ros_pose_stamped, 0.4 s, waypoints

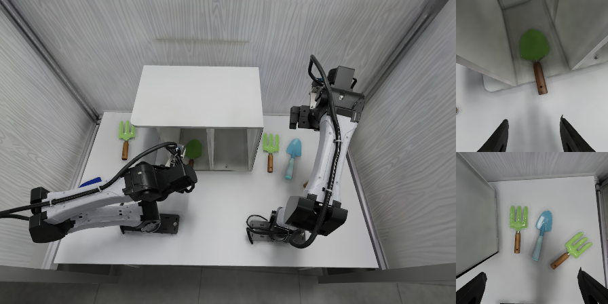R 278 -275 304, 46 1 -89, 0 -100 -1, 92. L 145 134 153, 64 -4 -76, -18 -98 -10, 50. Camera -183 -45 904, 49 2 -87, 7 -100 2
right_pose: {position: {x: 0.2781, y: -0.2747, z: 0.3040}, orientation: {x: -0.972, y: 0.001, z: -0.237, w: 0.005}}
right_gripper: {position: 0.0918}
left_pose: {position: {x: 0.1455, y: 0.1345, z: 0.1533}, orientation: {x: -0.934, y: 0.103, z: -0.343, w: 0.015}}
left_gripper: {position: 0.0501}

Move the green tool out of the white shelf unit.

left_pose: {position: {x: 0.1800, y: 0.1175, z: 0.0759}, orientation: {x: -0.945, y: -0.001, z: -0.327, w: 0.004}}
left_gripper: {position: 0.0497}
